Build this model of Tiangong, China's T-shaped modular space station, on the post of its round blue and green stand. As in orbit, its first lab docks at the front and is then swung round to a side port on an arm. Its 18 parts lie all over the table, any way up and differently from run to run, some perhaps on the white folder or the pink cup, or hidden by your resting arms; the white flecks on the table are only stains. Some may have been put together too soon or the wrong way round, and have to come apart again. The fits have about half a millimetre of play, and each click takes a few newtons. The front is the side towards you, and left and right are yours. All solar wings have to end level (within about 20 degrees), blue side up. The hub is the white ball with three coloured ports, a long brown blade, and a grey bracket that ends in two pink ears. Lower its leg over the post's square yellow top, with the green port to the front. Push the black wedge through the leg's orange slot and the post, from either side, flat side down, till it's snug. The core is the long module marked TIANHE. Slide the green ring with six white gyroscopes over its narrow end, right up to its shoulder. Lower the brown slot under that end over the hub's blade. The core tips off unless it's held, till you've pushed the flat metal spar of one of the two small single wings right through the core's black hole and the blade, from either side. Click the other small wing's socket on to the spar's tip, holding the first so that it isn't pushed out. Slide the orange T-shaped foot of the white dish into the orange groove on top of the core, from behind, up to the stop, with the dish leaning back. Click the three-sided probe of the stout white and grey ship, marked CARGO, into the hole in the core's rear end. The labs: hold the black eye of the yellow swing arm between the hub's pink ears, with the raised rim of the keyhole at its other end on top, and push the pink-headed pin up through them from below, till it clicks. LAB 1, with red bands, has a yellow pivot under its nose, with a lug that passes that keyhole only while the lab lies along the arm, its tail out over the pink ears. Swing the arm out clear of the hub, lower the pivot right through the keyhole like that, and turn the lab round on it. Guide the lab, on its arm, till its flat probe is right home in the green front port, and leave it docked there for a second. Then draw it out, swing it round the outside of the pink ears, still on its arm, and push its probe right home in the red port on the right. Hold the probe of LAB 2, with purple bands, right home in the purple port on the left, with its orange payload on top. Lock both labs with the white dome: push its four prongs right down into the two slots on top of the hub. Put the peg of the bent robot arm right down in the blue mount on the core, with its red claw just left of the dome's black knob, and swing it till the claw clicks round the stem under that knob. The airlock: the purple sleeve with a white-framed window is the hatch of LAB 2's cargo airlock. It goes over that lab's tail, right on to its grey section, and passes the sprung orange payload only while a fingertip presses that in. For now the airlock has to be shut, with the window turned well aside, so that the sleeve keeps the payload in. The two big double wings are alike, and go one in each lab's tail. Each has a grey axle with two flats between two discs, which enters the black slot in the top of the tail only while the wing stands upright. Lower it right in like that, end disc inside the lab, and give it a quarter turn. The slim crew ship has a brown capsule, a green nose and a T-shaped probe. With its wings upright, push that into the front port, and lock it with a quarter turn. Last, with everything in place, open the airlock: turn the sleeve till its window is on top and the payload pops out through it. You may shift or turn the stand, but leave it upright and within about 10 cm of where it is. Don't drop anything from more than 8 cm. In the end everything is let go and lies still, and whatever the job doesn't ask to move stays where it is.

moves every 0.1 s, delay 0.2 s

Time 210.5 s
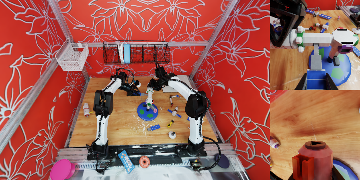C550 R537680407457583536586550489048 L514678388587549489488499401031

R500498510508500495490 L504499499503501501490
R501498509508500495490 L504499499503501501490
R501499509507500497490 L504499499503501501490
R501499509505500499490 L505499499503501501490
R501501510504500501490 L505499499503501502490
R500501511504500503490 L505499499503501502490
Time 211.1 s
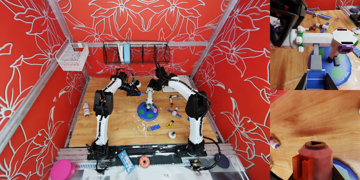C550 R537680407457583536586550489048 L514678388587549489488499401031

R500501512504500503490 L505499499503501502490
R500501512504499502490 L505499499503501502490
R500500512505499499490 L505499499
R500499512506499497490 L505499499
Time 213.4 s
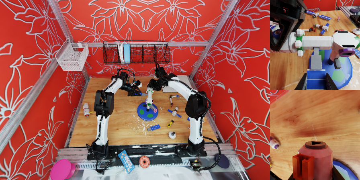C550 R537680407457582537586549490048 L516678388587548489488499401031

R501499508504500500490 L518499498505501502490
R501499508503500500490 L520499498505501502490
R501499508503500500490 L520499498505501502490
R501499508503500500490 L519499498505502502490
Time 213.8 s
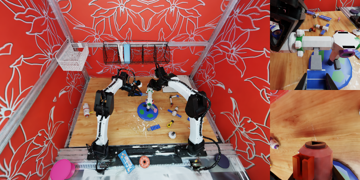C550 R537680407457583537587549490048 L516678388587548489488498401031

R501499508503501500490 L518499499506502502490
R500499508503501500490 L518499499506502502490
R500499508503501500490 L517499499506502502490
R500499508503501500490 L517499499506502502490
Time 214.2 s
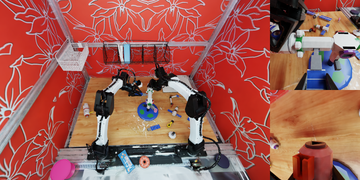C550 R537680407458583537587549491048 L517678388587548489489498401031

R500499508503501500490 L516499499505502502490
R500499508 L514499499505501502490
R501499508503501500490 L513499499505501502490
R501499508 L513499499505502502490
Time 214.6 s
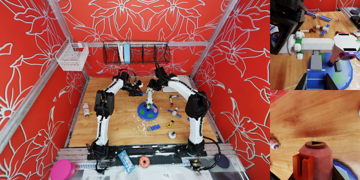C550 R537680407458583537587549491048 L518678387587548489488498401031

R501499508 L513499499506502502490
R500499508 L512499499506502502490
R498499503501499502490 L507499500505500501490
R496500499500498503490 L503499500504499501490
R495500496499498503490 L501499501504498500490
R496501497498498505490 L502499501504498501490
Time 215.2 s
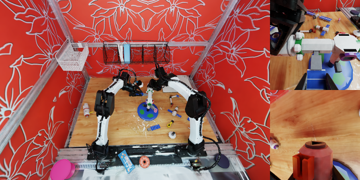C550 R537680407458583537587549491048 L519678387587548489488499401031

R497502498497499507490 L502498501503499502490
R497501498497498507490 L504498500502499502490
R497501499497498507490 L505498498502500502490
R496501499498499505490 L505498498502500502490
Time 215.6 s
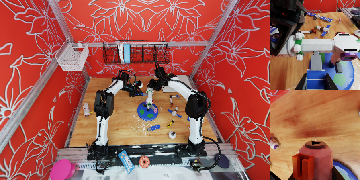C550 R537680407458583537587549491048 L519678387588547490489501401031

R496501499499499502490 L505498499502500502490
R497500498500499500490 L506498498502500502490
R497499498501499498490 L506498498502500502490
R497499497 L506498499502500502490
R497499496 L506498499502500502490
R498500496499499502490 L506498499502500502490
R498501496498499504490 L506498499503500502490
R498501497498499504490 L506498499503500502490
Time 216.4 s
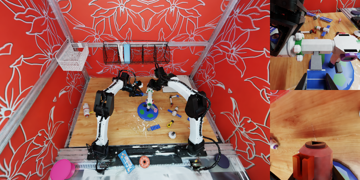C550 R536680407458583538587548492048 L519678387588547490489500401031

R498501498498499504490 L506498499503500502490
R499501498498499504490 L506498499503500502490
R499501498498499504490 L506498499503500502490
R498501498498499504490 L506498499503500502490
R498501498498499504490 L506498499503500502490
R498501497498499504490 L506498499503500502490
R499501498498499504490 L506498499503500502490
R498501498498499504490 L506498499503500502490
R498501497498499504490 L506498499503500502490
R498501497498499504490 L509499499504500502490
R498501498498499504490 L512499498504500501490
R498501498498499504490 L512499498505500501490
R498501498498499504490 L511498499504500501490
R498501497498499504490 L511498499504501502490
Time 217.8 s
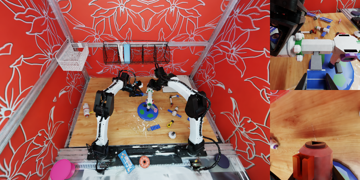C550 R536680407458583538587548492048 L519678387588546491490500401031

R498501497498499504490 L511498499504501502490
R498501498498499504490 L511498499504501502490
R498501498498499504490 L511498499504501502490
R498501497498499504490 L511498499504501502490
R498501498498499504490 L511498499504501502490
R498501497498499504490 L509493498504501500490
R498500497498499504490 L507487498505501499490
R498501497498499504490 L506482497505501498490
R498501497498499504490 L504476497506501497490
R498501498498499504490 L505477497506501497490
R498501497498499504490 L505477496506501497490
R498501497498499504490 L508477495506502497490
R499501498498499504490 L510477494505502497490
R499501497498499503490 L511477494505502497490
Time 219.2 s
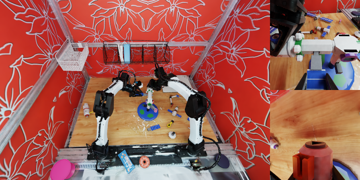C550 R536680407458582538587548492048 L519678387588546491490500401031

R499501497498500503490 L513477494505502497490
R499501497498500503490 L515477494505502497490
R499501498498500503490 L515477494506502497490
R499501497498500503490 L515477494506502497490
R499500497498500503490 L514477494506502497490
R499500497498500503490 L514477494506503496490
R499501497498500503490 L514477494506503496490
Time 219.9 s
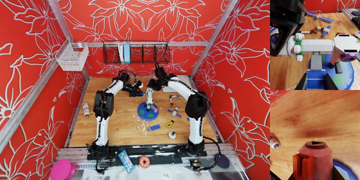C550 R536680407457582537587549493048 L519678387588546491490500400031

R499501497498500503490 L514477494506503496490
R499501497498500503490 L514477494506503496490
R499501497498500502490 L514477494506503496490
R499501497498500502490 L512480495506502497490
R499500497498500502490 L511482496506502498490
R499500497498500502490 L509484497505502498490
R499500497498500502490 L507487498505501499490
R499500497498500502490 L506489498505501500490
R499501497498500502490 L504491499504500500490
R499500497498500502490 L503493500504500501490
R499500497498500502490 L501496501504500501490
R499500497498500502490 L500498502503499502490
R499500497498500502490 L500498502503499502490
R499500497498500502490 L500498502503499502490
R499500497498500502490 L500498502503499502490
R499500497498500502490 L503498501503500502490
R499500497498500502490 L505498500503500502490
R499500497498501502490 L507498499503500502490
R499500497498500502490 L509498499503500502490
R499501497498501502490 L511498499503500502490
R499501497498500502490 L511498499503500502490
R499500497498500502490 L511498499503500502490
R499501497498500502490 L511498499503500502490
R499500497498500502490 L511498499503500502490
R499500497498500502490 L511498499504500502490
R499500497498500502490 L511498499504500502490
R499500497498501502490 L511498499504500502490
R499500497498500502490 L511498499503500502490
